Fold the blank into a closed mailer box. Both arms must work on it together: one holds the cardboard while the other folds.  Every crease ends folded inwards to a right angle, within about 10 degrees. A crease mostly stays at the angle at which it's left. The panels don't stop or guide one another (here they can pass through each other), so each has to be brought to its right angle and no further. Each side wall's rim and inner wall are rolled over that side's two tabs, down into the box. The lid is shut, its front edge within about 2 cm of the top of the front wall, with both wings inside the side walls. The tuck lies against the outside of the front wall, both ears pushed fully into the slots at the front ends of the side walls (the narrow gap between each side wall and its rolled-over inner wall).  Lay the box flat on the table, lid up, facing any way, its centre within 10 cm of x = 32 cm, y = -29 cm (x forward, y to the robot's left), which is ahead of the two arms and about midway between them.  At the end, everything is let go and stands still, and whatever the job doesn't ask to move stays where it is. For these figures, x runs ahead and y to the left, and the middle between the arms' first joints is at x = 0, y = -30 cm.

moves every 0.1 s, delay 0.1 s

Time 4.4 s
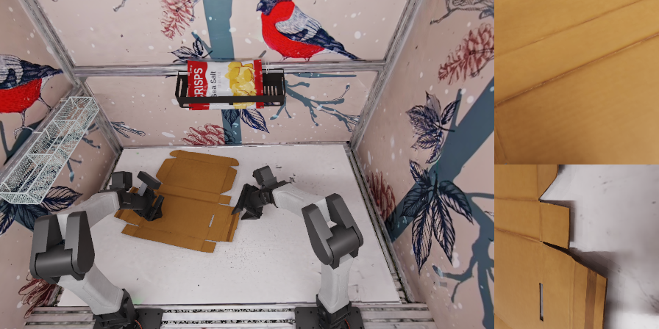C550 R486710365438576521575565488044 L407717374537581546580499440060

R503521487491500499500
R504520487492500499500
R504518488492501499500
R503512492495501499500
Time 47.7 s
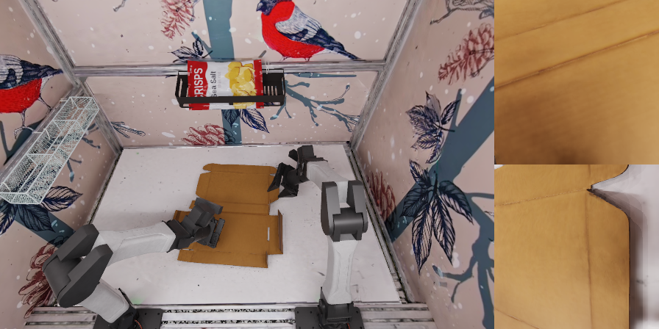C550 R522712390442577528578562490055 L463721350526580555591500458060

R509499510500497503500 L496506493497501502500
R507502506500497503500 L496506493497501502500
R506504506501498503500 L496506493497501501500
R505504505502499503500 L495506494497501501500
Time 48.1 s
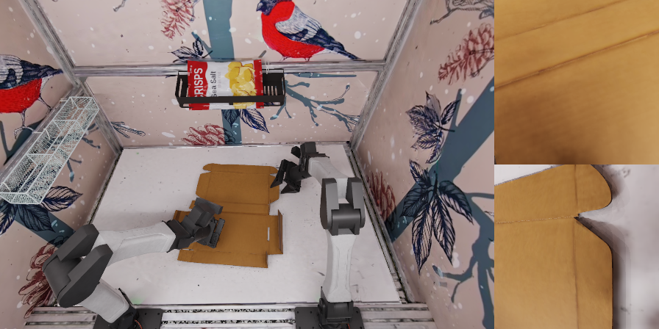C550 R526714396443577528578561491055 L463721350526579555591500458060

R503502504503499503500 L495506494497501501500
R502500504504499503500 L496506494497501501500
R501503503504499503500 L496506493497501502500
R501506502503500503500 L496506493497501502500
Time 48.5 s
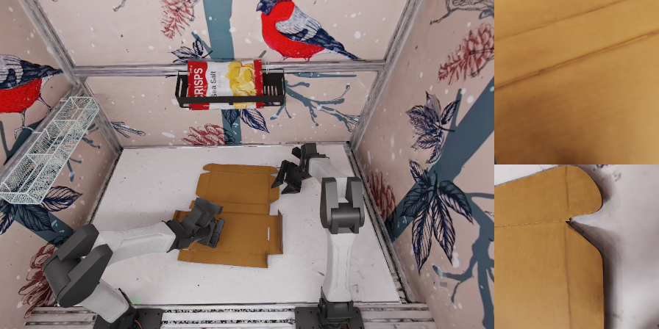C550 R526715397443577529578562491055 L463721350526579555591500458060

R501506501503499503500 L495506494497501502500
R501505501502499503500 L495506494497501501500
R501504502502499503500 L495506494497501501500
R501505501502499503500 L496506494497501501500
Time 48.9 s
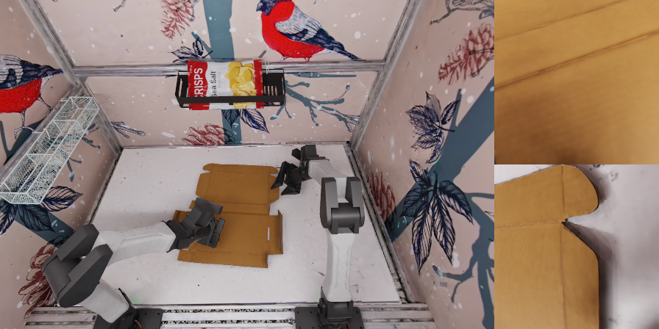C550 R526717397443576530578562492055 L463721350526579555591500458060

R501504500501499503500 L496506493497501502500
R502504499 L496506493497501502500
R501502499 L495506494497501501500
R501502499 L495506494497501501500
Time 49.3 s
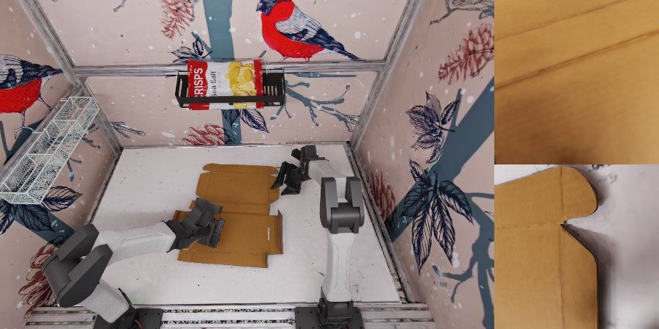C550 R526718398443576530578562492055 L463721350526579555591500458060

R501501499 L496506494497501501500
R501501499 L496506493497501502500
L496506493497501502500
L495506494497501502500
L495506494497501501500
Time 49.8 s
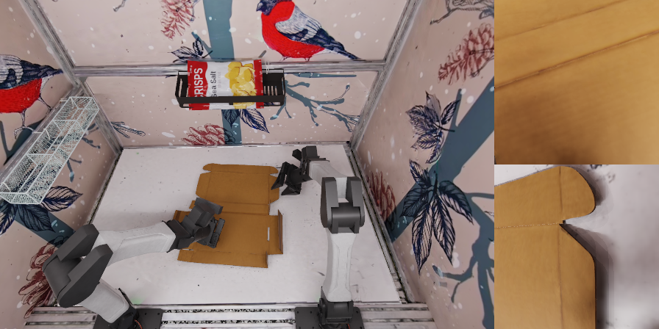C550 R526718398442575530577563492055 L463721350526579555591500458060

L495506494497501501500
L496506494497501501500
L496506493497501502500
L496506493497501502500
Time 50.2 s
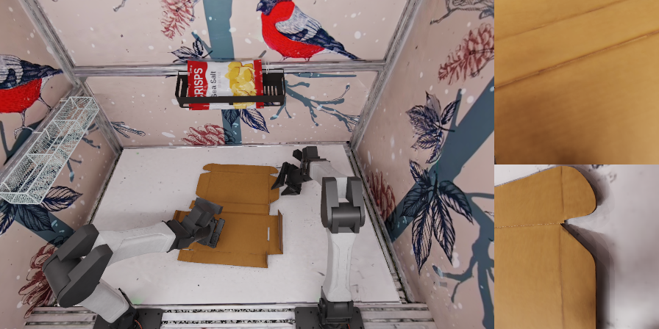C550 R526718397440574530576564493055 L463721350526579555591500458060

R495500500 L495506494497501501500
R490500501 L495506494497501501500
R485499501 L495506494497501501500
R482499501 L496506493497501502500
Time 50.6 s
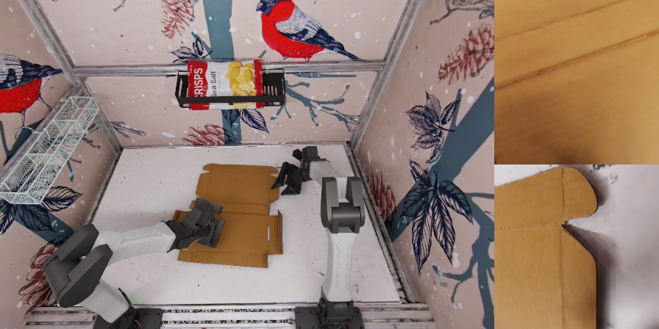C550 R526718398440574531576564493055 L463721350526579555591500458060

R482495501 L496506493497501502500
R486492501 L496506493497501501500
R489489503499503499500 L495506494497501501500
R490485504499504499500 L495506494497501501500
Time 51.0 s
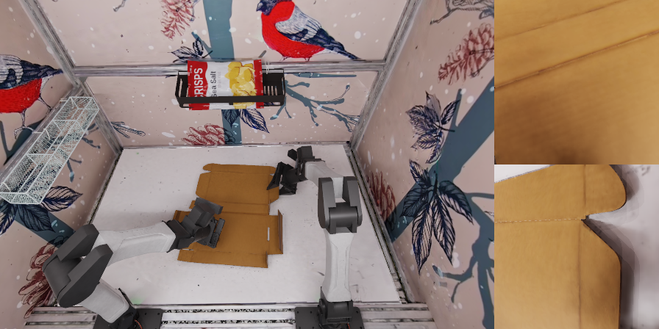C550 R522718397439574529576565495055 L463721350526579555591500458060

R488483504499503499500 L496506494497501502500
R487480505500503498500 L496506493497501502500
R487479506501503498500 L496506493497501501500
R488479507501503498500 L495506494497501501500
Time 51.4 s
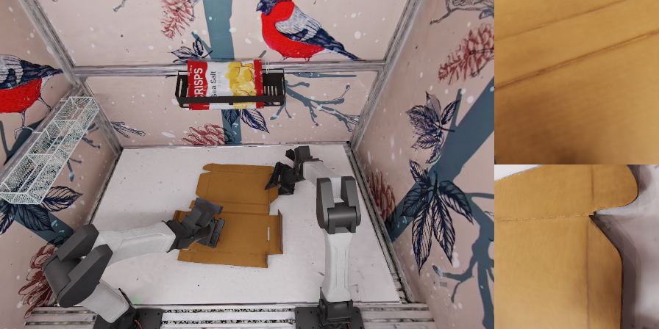C550 R519717397439574529576565495055 L463721350526579555591500458060

R490480507501504498500 L495506494497501501500
R491480507501504498500 L496506494497501501500
R492481507501504498500 L496506493497501502500
R492481508501504498500 L496506493497501502500
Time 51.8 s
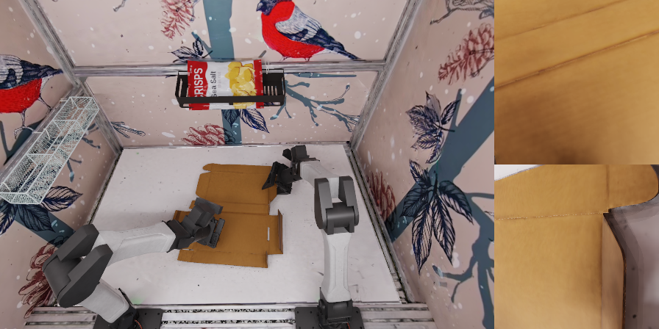C550 R517717397439574528576565494055 L463721350526579555591500458060

R492481508502504498500 L495506494497501502500
R493481508502503498500 L495506494497501501500
R495482508502503498500 L495506494497501501500
R495482508502503498500 L496506493497501502500
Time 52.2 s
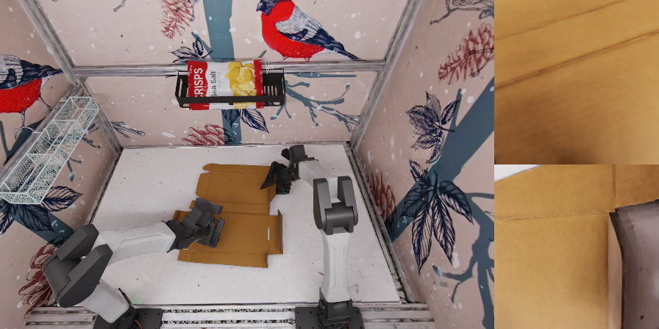C550 R515716397439574528576565494055 L463721350526579555591500458060

R495482507502503498500 L496506493497501502500
R496482507502503498500 L496506493497501502500
R496483506502503499500 L495506494497501501500
R499486504 L495506494497501501500
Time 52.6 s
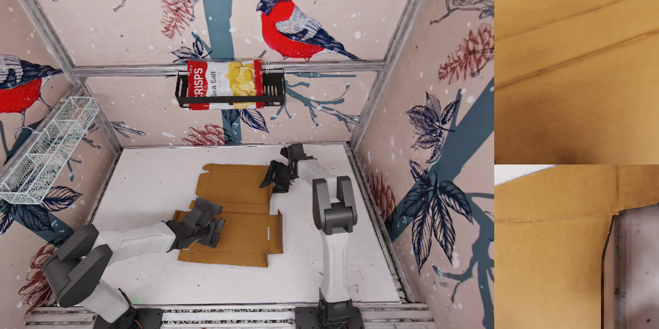C550 R514715398440575529577564493055 L463721350526579555591500458060

R501490501 L495506494497501502500
R502491500 L496506493497501502500
R502492500 L496506493497501502500
R502494500 L495506493497501502500
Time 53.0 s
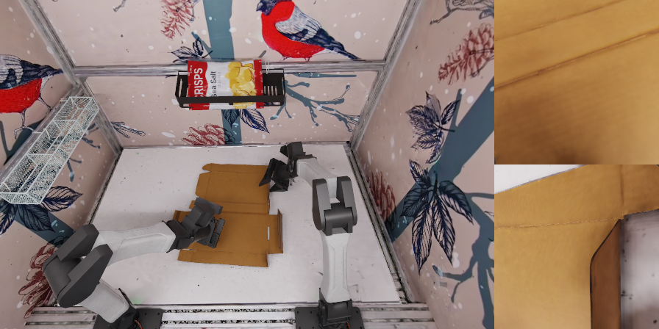C550 R514713399441575531577564492055 L463721350526579555591500458060

R501498500 L495506494497501502500
L495506494497501502500
R501503499 L495506494497501502500
R501503499 L495506493497501502500
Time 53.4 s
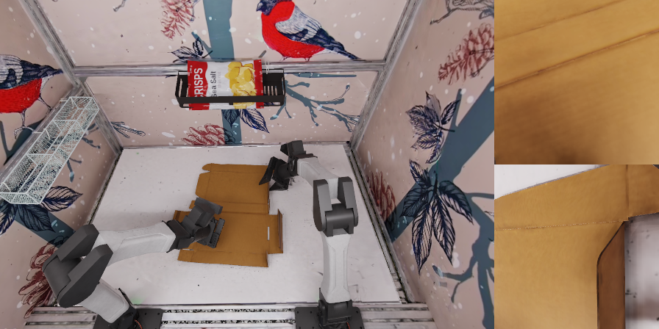C550 R514711399441575532577564493055 L463721350526579555591500458060

R501502499 L495506493497501502500
R501502499 L495506493497501502500
R501502499 L495506494497501502500
R501502499 L495506494497501502500
R501502499 L495506494497501502500
R501502499 L495506493497501502500
R500502499 L495506493497501502500
R500502499 L495506493497501502500
R500502499 L495506494497501502500
R500502499 L495506494497501502500
R500502499 L495506494497501502500
R498502499 L495506493497501502500
R497502499 L496506493497501502500
R497502500 L495506493497501502500
R498502500 L495506494497501502500
R498502500 L495506494497501502500
R498502500 L495506494497501502500
R498502500 L495506493497501502500
R498502500 L495506493497501502500
R498502500 L495506494497501502500
R498502500 L495506494497501502500
R498502500 L495506494497501502500
R499501500 L495506493497501502500
L495506493497501502500
L495506493497501502500
L495506494497501502500
R507498500 L495506494497501502500
R515494499 L495506494497501502500
R520495513 L495506493497501502500
R522494527502501500500 L495506493497501502500
R519495531503501501500 L495506493497501502500
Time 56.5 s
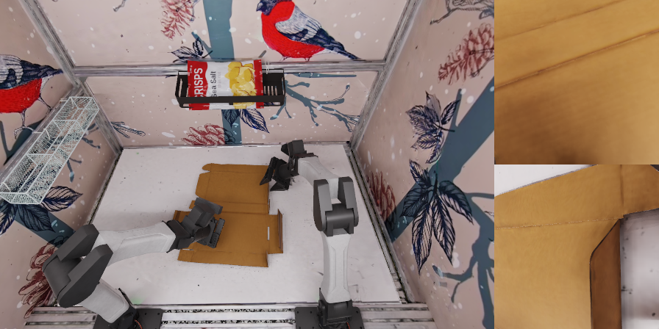C550 R514711398442575531577563491055 L463721350526579555591500458060

R518504532503501500500 L495506494497501502500
R516511529501502500500 L495506494497501502500
R517513535502502500500 L495506494497501502500
R516511527502502500500 L495506493497501502500
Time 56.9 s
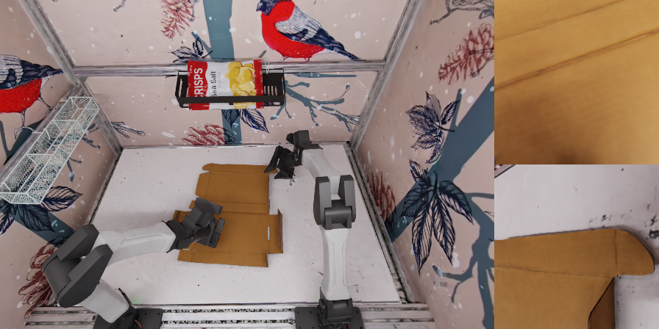C550 R519708413443572539577564493055 L463721350526579555591500458060

R518511528503504500500 L495506493497501502500
R518511526504504499500 L495506493497501502500
R516512529505504499500 L495506494497501502500
R516513527505505499500 L495506494497501502500
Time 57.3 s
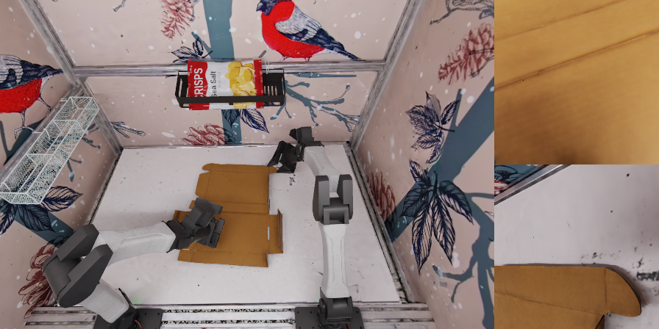C550 R523708421444571544576564494055 L463721350526579555591500458060

R513512521503504499500 L495506494497501502500
R512514519506506499500 L496506493497501502500
R511514518509507499500 L495506493497501502500
R510516515509508499500 L495506493497501502500
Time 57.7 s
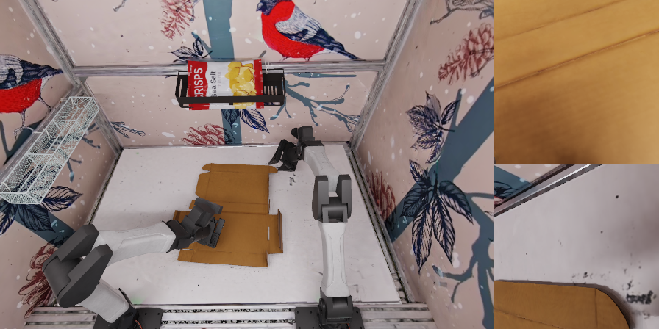C550 R524710425446570546577564494055 L463721350526579555591500458060

R510513510509508499500 L495506494497501502500
R509499514512508500500 L495506494497501502500
R507491516513506499500 L495506494497501502500
R508494516511505499500 L495506493497501502500
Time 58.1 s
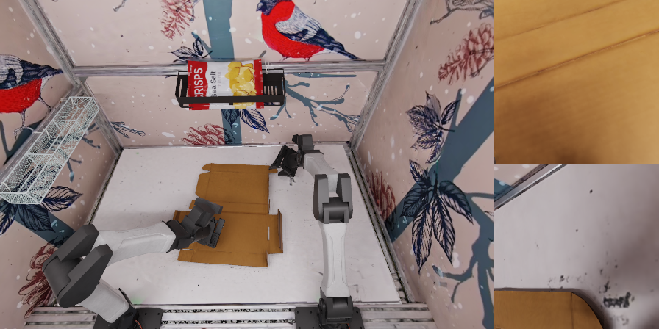C550 R525718425448569551576564491053 L463721350526579555591500458060

R508496514509504499500 L495506494497501502500
R507498510507503499500 L495506494497501502500
R507499508506502499500 L495506494497501502500
R507499507505502499500 L496506493497501502500
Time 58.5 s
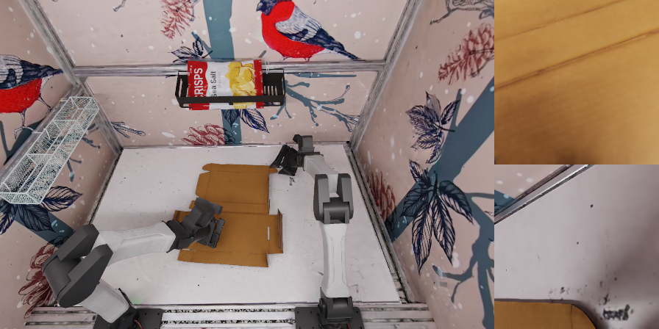C550 R526718427450566556576564492053 L463721350526579555591500458060

R506499506504502499500 L496506493497501502500
R506500505504502499500 L495506493497501502500
R506500504503501499500 L495506494497501502500
R506500503503501499500 L495506494497501502500
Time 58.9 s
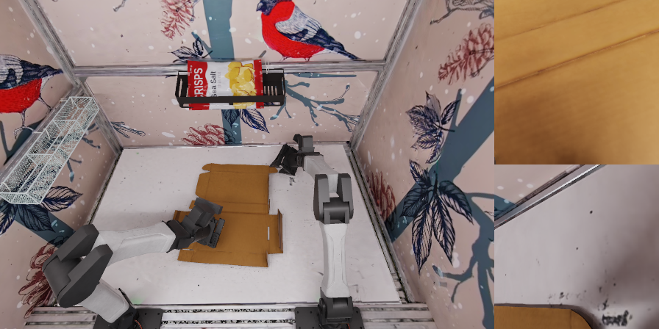C550 R526718428451566557576564493053 L463721350526579555591500458060

R505500503 L495506494497501502500
R504500502 L495506493497501502500
R503500502 L495506494497501502500
R502500502 L495506494497501502500
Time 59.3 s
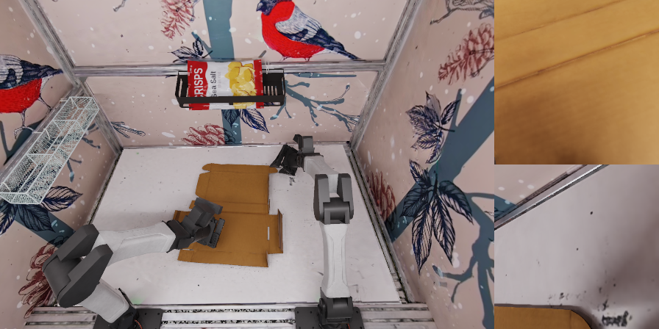C550 R526718428451565558576564493053 L463721350526579555591500458060

R502499502 L495506494497501502500
L495506493497501502500
L495506493497501502500
L495506493497501502500
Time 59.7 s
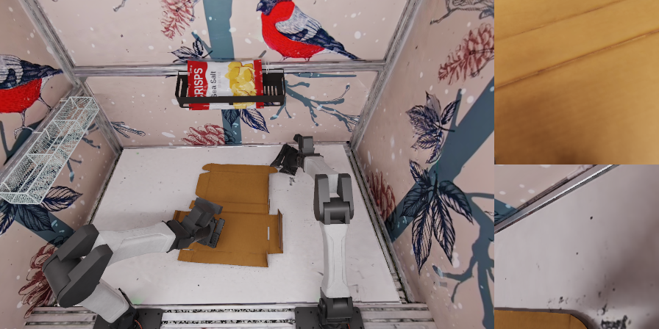C550 R527718429452564559577564494053 L463721350526579555591500458060

L495506494497501502500
R496500499 L495506494497501502500
R492501499 L495506494497501502500
R487501499 L495506493497501502500
R485501500 L495506493497501502500
R485500500 L495506493497501502500
R484500500 L495506494497501502500
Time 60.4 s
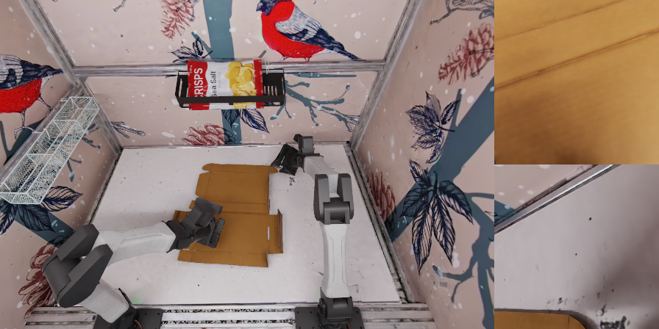C550 R527718429452564560577563493053 L463721350526579555591500458060

R483500500 L495506494497501502500
R484501499 L495506494497501502500
R482498499 L495506493497501502500
R481495499 L495506493497501502500
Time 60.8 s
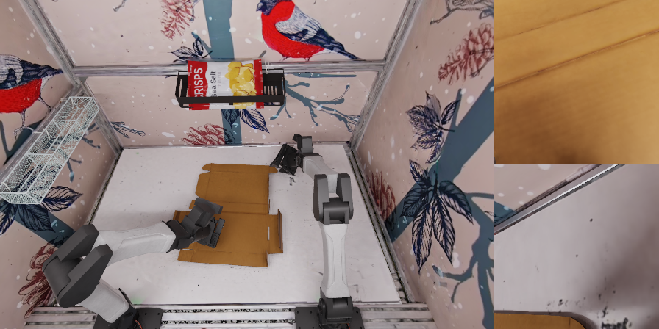C550 R526718429453565560578562494053 L463721350526579555591500458060

R482492500 L495506493497501502500
R484489501 L495506493497501502500
R483487501 L495506494497501502500
R481485501 L495506494497501502500
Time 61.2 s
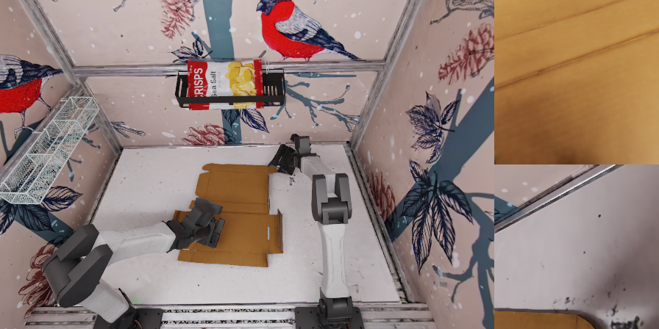C550 R524718429453565560578562494053 L463721350526579555591500458060

R479484501 L495506494497501502500
R480484500499500503500 L495506493497501502500
R482486499498500503500 L495506493497501502500
R484488499498500502500 L495506493497501502500
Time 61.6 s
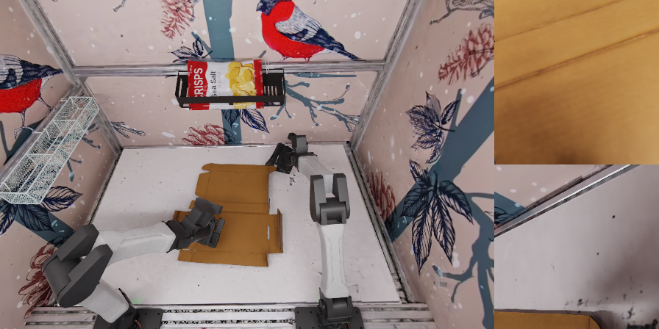C550 R521717430453564560578562495053 L463721350526579555591500458060

R486488500 L495506493497501502500
R487488500 L495506493497501502500
R487488500 L495506494497501502500
R487490500498500502500 L495506494497501502500
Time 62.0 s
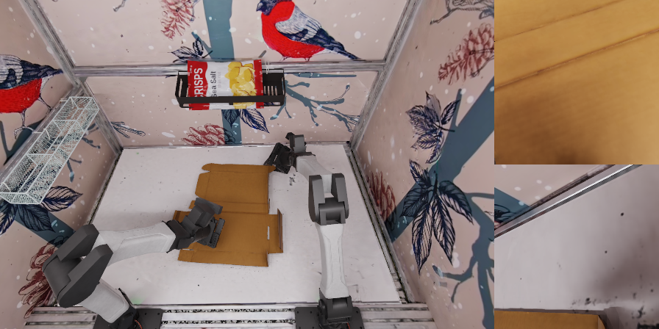C550 R519716430453564560578562495053 L463721350526579555591500458060

R489489500498500502500 L495506494497501502500
R490490500498500502500 L495506493497501502500
R491492499498500502500 L495506493497501502500
R491492499497500502500 L495506493497501502500
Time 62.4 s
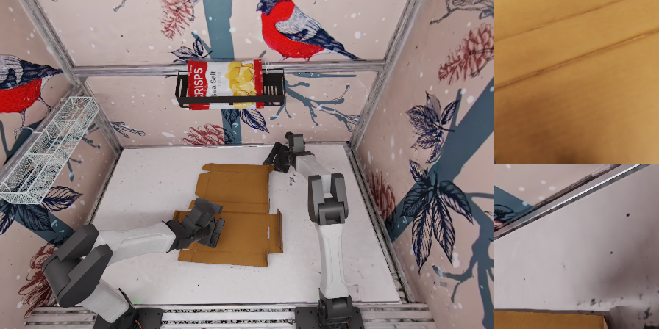C550 R519715430453564561578562495053 L463721350526579555591500458060

R491492499497500502500 L495506494497501502500
R492494499 L495506494497501502500
R494499498 L495506494497501502500
R497504497 L495506493497501502500
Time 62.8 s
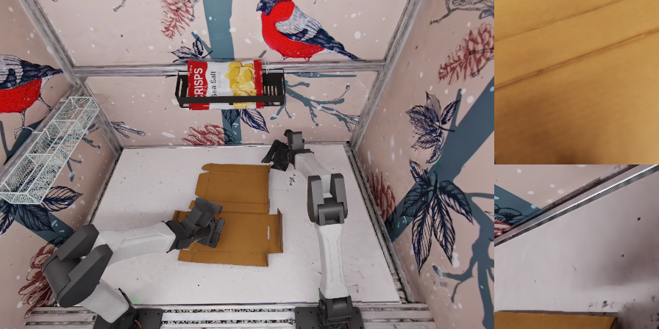C550 R517712430452564560577563495053 L463721350526579555591500458060

R500505497 L495506493497501502500
R500504498 L495506493497501502500
R500503500 L495506493497501502500
R500502500 L495506494497501502500
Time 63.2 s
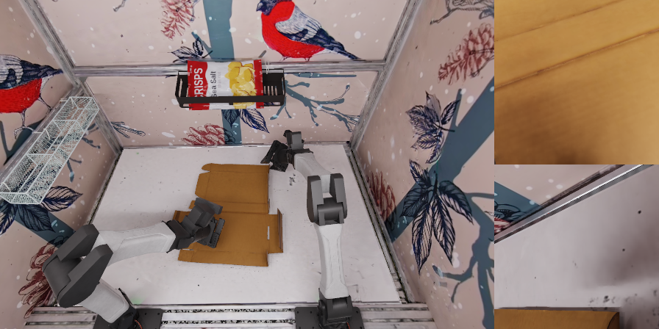C550 R516713430452565559577563493053 L463721350526579555591500458060

R500502501 L495506494497501502500
R500503500 L495506493497501502500
R500503500 L495506493497501502500
R500503500 L495506493497501502500
R500503500 L495506494497501502500
R500503500 L495506494497501502500
R500503500 L495506493497501502500
R500503500 L495506493497501502500
L495506493497501502500
L495506494497501502500
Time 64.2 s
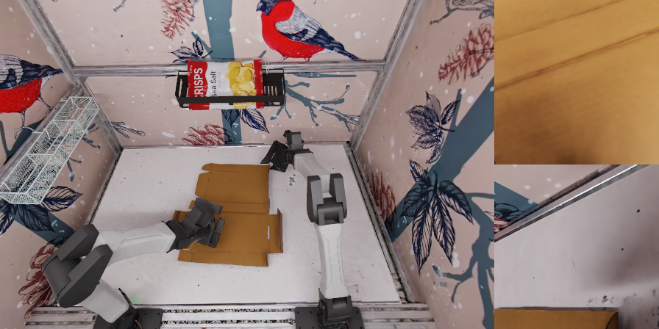C550 R516713430452565559577563493053 L463721350526579555591500458060

L495506494497501502500
L495506493497501502500
R499499501 L495506493497501502500
R497499501 L495506493497501502500
R497499501 L495506494497501502500
R497499501 L495506494497501502500
R498499501 L495506494497501502500
R498499501 L495506493497501502500
R498499501 L495506493497501502500
R498499501 L495506493497501502500
R498499501 L495506493497501502500
R498499500 L495506494497501502500
L495506494497501502500
L495506494497501502500
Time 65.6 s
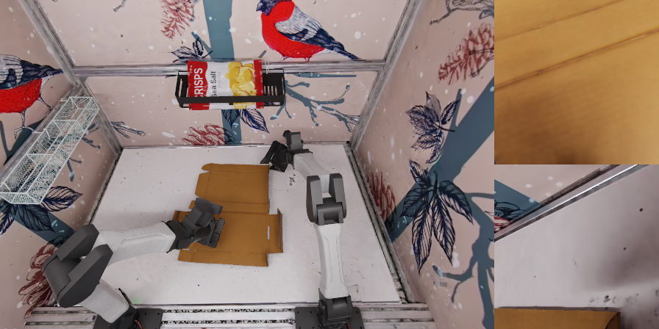C550 R516714430452565559577563493053 L463721350526579555591500458060

L495506493497501502500
L495506493497501502500
L495506493497501502500
R508496500 L495506493497501502500
R516492500 L495506493497501502500
R514478493501501500488 L495494494497501502500
R509463485501500500488 L495481493497501502500
R504458472501500498495 L492475495497501502484
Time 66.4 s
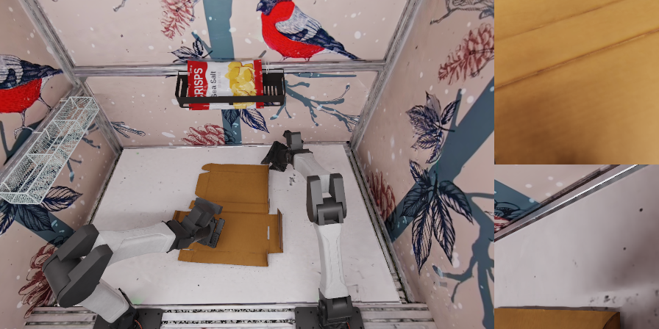C550 R516713429452565559577563493041 L463721350526579555591500458060

R499455459501500496506 L489469497497501502484
R498457453501501494500 L492462503499501499494
R498470465501501494500 L497465506501501498506
R497483464500501492500 L492466509499501495500
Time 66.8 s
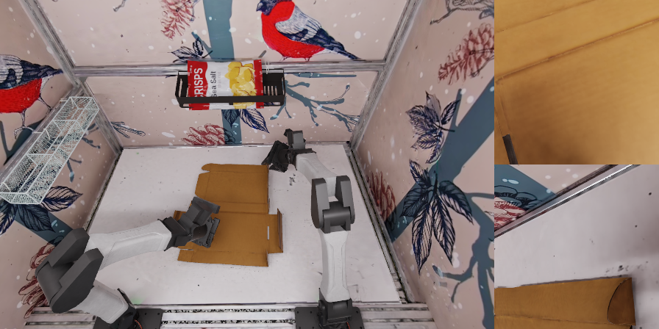C550 R515703420452565559578563495041 L459718348522582552591501459045

R500496460499502489500 L486468510495502493500
R502502451498503486500 L479467513492501491500
R503496463501503488500 L486468511495502492500
R502488466503503488500 L487472508494504491500
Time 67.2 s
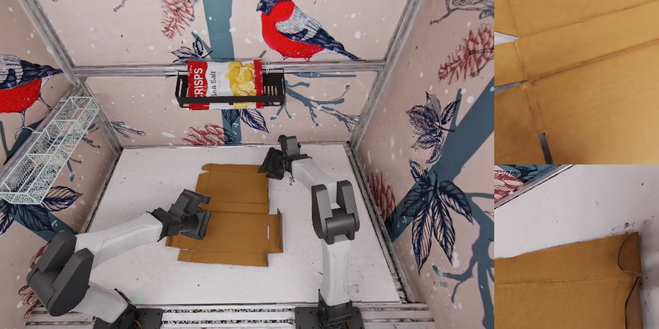C550 R510703408456570556582557493041 L452714352523585548593495464044

R504487465504503488500 L484477507492505490500
R504490458504503486500 L479478509490504488500
R505491466503503489500 L483479510493503490500
R504492467503503488500 L486483508492505490500
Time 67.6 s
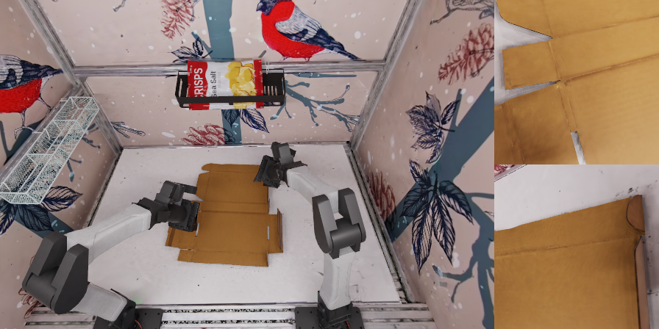C550 R507702396462573556587549495041 L444711355528586541594485468044

R506494464503504488500 L485488506489506490500
R506497456502504486500 L479490507487505489500
R506496463502504489500 L481489507491503491500
R505495464501504489500 L483489506491504490500
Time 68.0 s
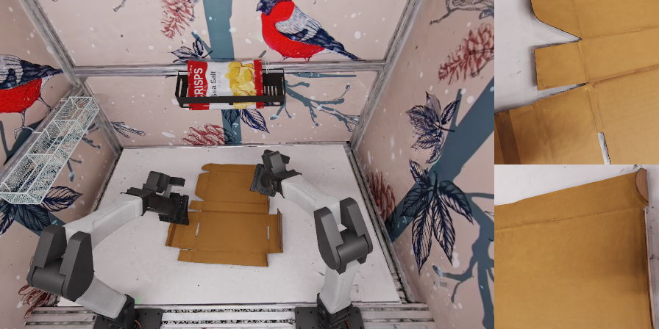C550 R504702387467575557591542497041 L438710358534588533592475471044

R509497461500506488500 L483489506490505489500
R509501452499507486500 L479489510489504488500
R510501458498506488500 L481489509492503490500
R511502458498506488500 L487492504492503490500
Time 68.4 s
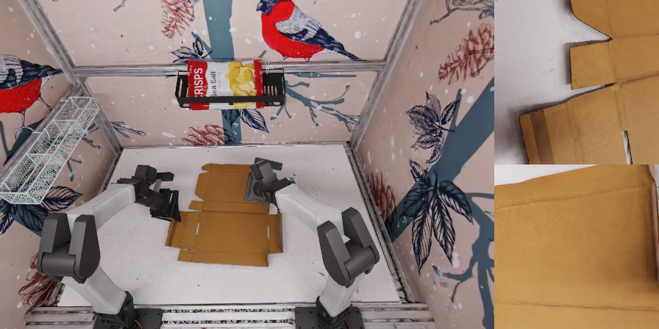C550 R500700377473576560594534499041 L430711361541588524590464476044

R513503459499507487500 L493495502491504489500
R514505452499507485500 L493498504489503488500
R514504459499506487500 L493496504492502490500
R515514464499506486500 L496495502491500489500
